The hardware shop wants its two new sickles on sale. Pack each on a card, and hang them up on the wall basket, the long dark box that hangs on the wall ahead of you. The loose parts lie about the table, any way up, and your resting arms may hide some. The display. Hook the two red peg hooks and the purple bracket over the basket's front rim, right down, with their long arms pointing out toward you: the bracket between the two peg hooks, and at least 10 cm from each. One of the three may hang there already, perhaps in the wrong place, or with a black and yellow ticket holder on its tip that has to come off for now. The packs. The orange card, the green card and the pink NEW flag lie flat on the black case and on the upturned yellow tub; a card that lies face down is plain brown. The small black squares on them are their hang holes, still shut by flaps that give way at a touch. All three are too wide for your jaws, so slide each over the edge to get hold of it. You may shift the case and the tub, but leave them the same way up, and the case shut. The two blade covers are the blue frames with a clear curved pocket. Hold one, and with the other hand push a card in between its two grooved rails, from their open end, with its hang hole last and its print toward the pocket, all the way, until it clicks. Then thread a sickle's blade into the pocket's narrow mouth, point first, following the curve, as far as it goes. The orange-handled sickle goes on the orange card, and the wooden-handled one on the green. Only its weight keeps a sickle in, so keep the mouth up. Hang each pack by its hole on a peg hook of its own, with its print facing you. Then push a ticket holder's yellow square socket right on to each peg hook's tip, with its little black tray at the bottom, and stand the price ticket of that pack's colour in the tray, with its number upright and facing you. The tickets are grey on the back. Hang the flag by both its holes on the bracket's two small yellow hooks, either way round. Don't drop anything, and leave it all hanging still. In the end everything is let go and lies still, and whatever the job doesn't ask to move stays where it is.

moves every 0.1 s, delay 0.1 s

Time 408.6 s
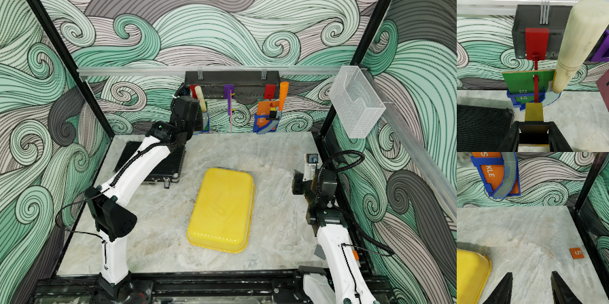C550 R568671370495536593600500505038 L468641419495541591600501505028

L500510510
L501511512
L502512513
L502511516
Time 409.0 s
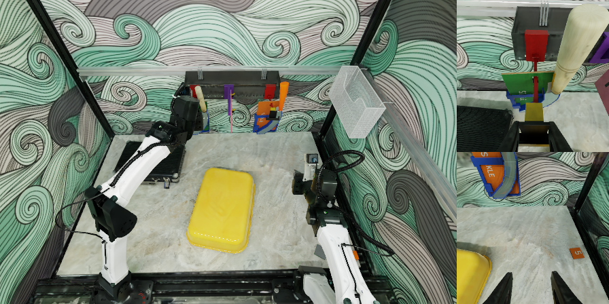C550 R568671370495536593600500505038 L468640419496540592600500505028

L502514518
L501520520496501502490
L501525516494501503490
L501526513494501504490
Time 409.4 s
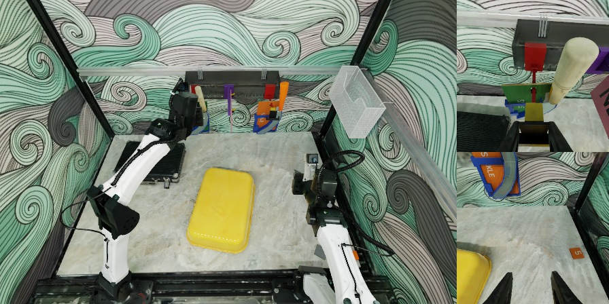C550 R568671370495536593600500505038 L469636422496537593600497505028

L502525510494501504490
L502524509494501504490
L502524509495501503490
L502525509495501504490
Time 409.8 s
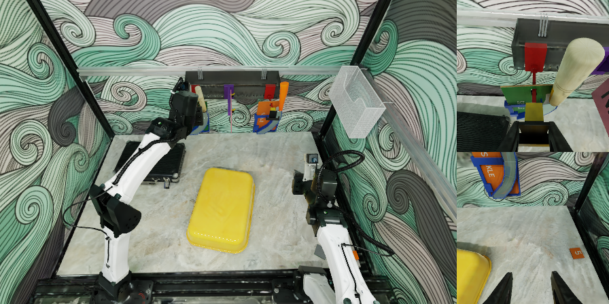C550 R568671370495536593600500505038 L469637423496538593600498505028

L501523508495501503490
L500518505496501503490
L500511502497500502490
L500511501497500502490
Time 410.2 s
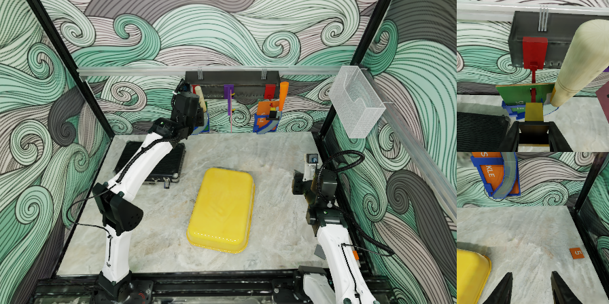C550 R568671370495536593600500505038 L469640424496539592600499504028

L500511500497500502490
L500510500497500502490
L500510500497500502490
L500510500497500502490
L500500500500500500490
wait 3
L501500494
L502500487499501501490
L503500481498501501490
L501499477497501502490
L499498478497500502490
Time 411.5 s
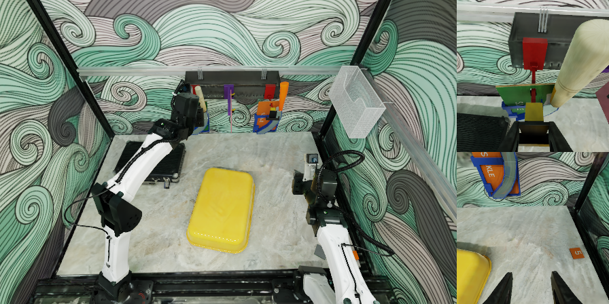C550 R568671370495536593600500505038 L469640424496538593600499505028

L500500476496500502490
L501501476496501502490
L501502476496501502490
L501502481496501501490
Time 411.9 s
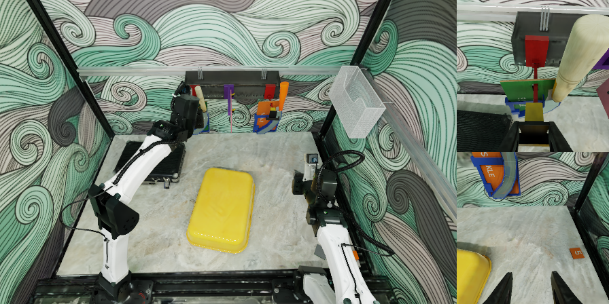C550 R568671370495536593600500505038 L468640421495538592600500505028

L500502487497501500490
L499502492
L499502492
L498503491497501500490
L500503490497501501490
L500503490497501501490
L500503490497501500490
L499503491497501500490
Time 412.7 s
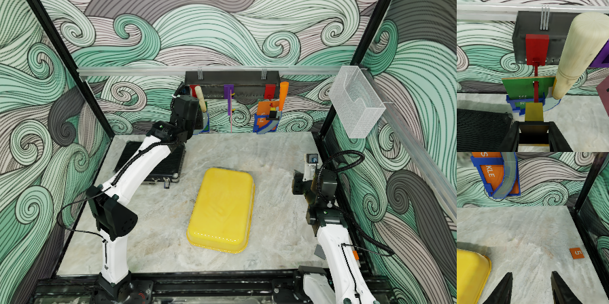C550 R568671370495536593600500505038 L468640421495538592600500505028

L499502491
L499502492
L499502493
L499501494
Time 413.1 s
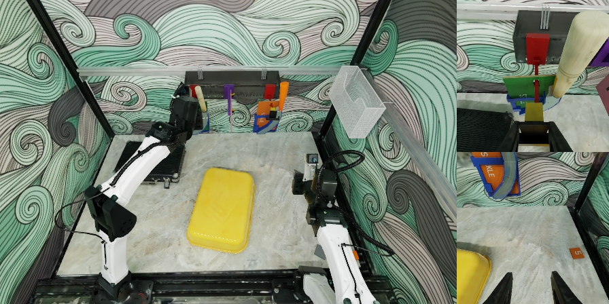C550 R568671370495536593600500505038 L467640419495540591600501505028

L500501498
L502483504506499496490
L503475507510498495490
L503474508510498495490
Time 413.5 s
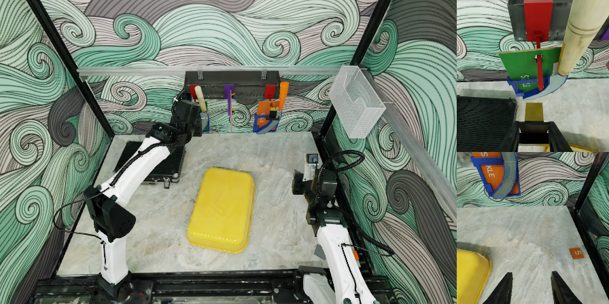C550 R568671370495536593600500505038 L467648416495549587600506503028

L503475507510499495490
L503477506509499496490
L502483505507499497490
L501488502504499498490
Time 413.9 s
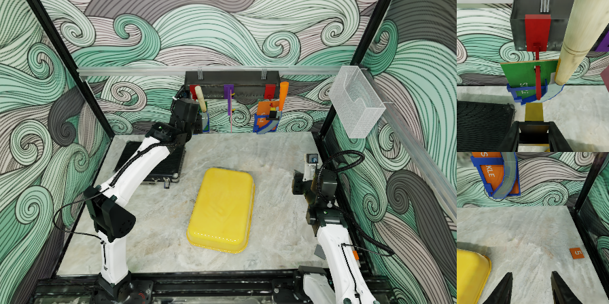C550 R568671370495536593600500505038 L468643418496543590600502504028

L500492501
L500497500
hold
L500504500
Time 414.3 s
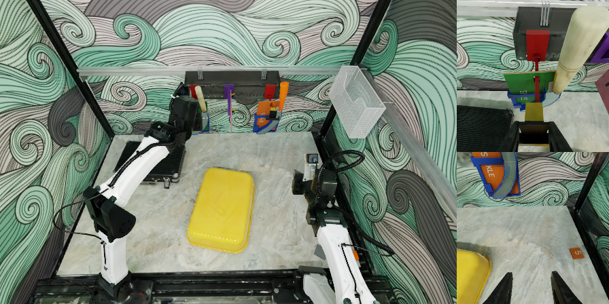C550 R568671370495536593600500505038 L468640419495540591600500505028

L500504500
L500504500
L500504500
L500504499
L503505499
L505506499498501501490
L505506499
L504506500
L502506500
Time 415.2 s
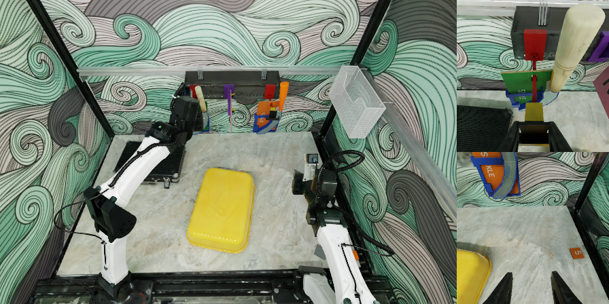C550 R568671370495536593600500505038 L469640418496541591600500504028

L501506501
L501505500
L501505501
L501504500
L500503500
hold
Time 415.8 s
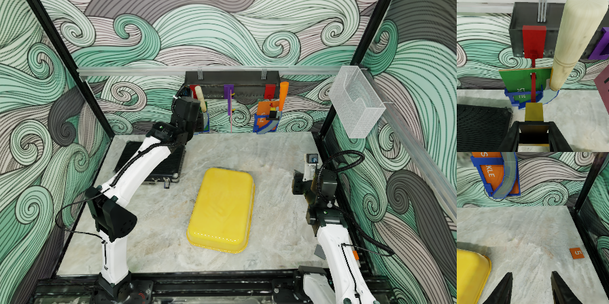C550 R568671370495536593600500505038 L469642418496542591600501504028

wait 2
L499502501499499500490
L497504503
L498506504498499500490
L499508504
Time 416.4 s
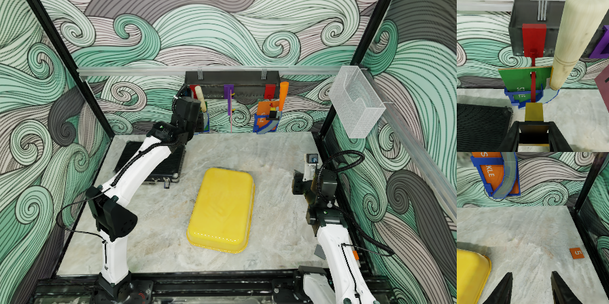C550 R568671370495536593600500505038 L469642418496542590600501504028

L499509504498499501490
L499510504
L497506505
L496504506500500500490
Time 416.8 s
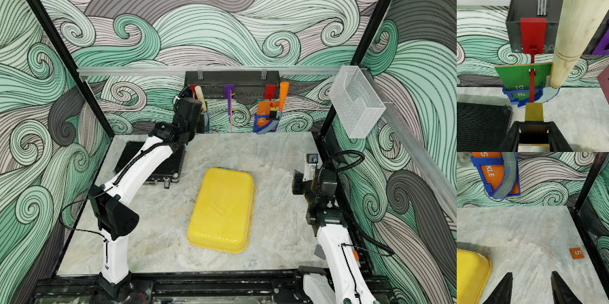C550 R568671370495536593600500505038 L470644419495544590600502504028

L496504509
L497504511
L498504513
L500500500
L500500500500500500490
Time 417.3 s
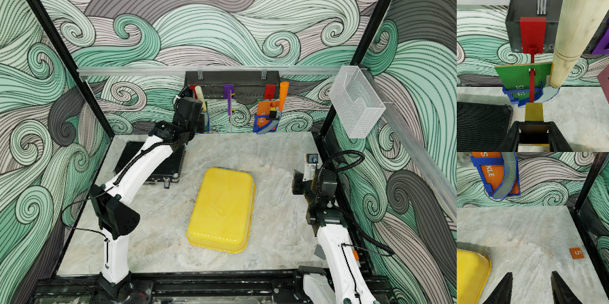C550 R568671370495536593600500505038 L470644419495544589600502504028

hold
L498500502
L495501505
L493501507502499499490
L494501507
L495501510
L495501512
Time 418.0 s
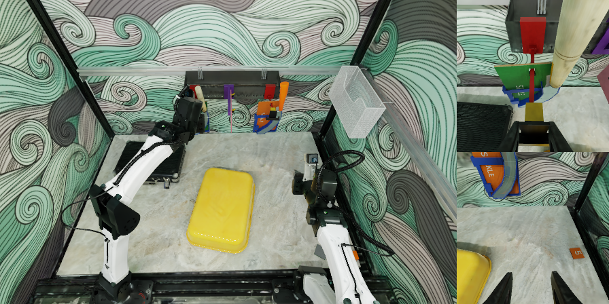C550 R568671370495536593600500505038 L470644419495544590600502504028

L495501515
L496501518
L496501521
L500500500500500500490
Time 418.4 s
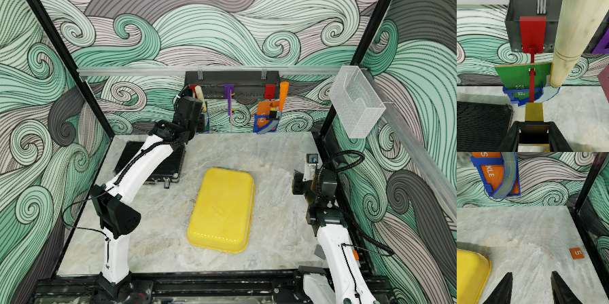C550 R568671370495536593600500505038 L470643419495545589600503504028

L500500500
hold
L499498502
L498498502
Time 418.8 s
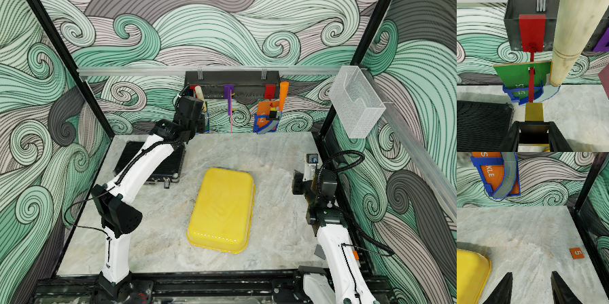C550 R568671370495536593600500505038 L470644419495546589600504504028

L498497497503500498490
L498497493504500498490
L498496493504500498490
L498482494505500497490
L496469495507500496490
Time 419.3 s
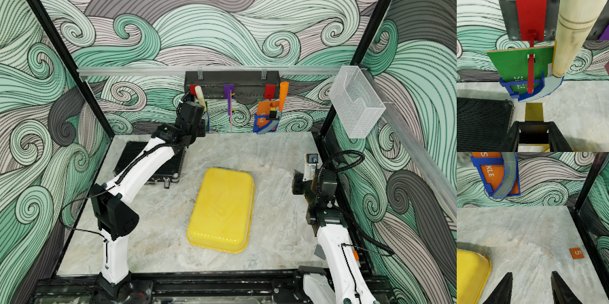C550 R568671370495536593600500505038 L470650418495547588600505504028

L493467497507499496490
L492468500506499496490
L492470502506499497490
L494473500505500497490
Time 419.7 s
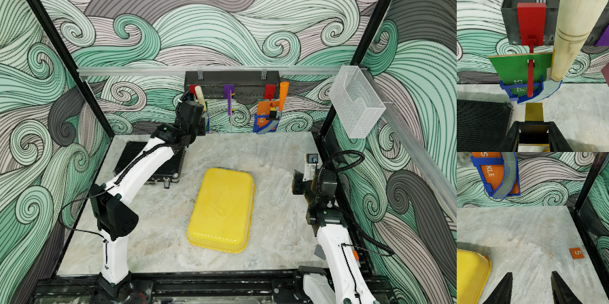C550 R568671370495536593600500505038 L470645419496544590600502504028

L494483500503500499490
L494486499
L494486499
L494485500
L494486500
L494486500
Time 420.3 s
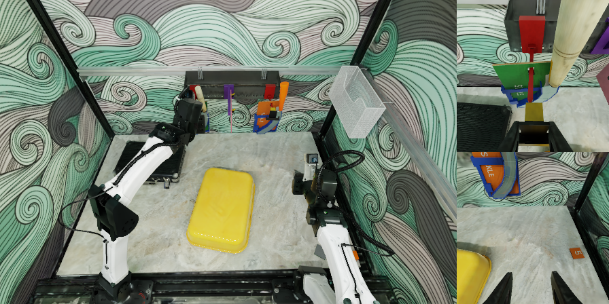C550 R568671370495536593600500505038 L470643419496543590600501504028

L495490499
L498494498
L501496497
L500496497
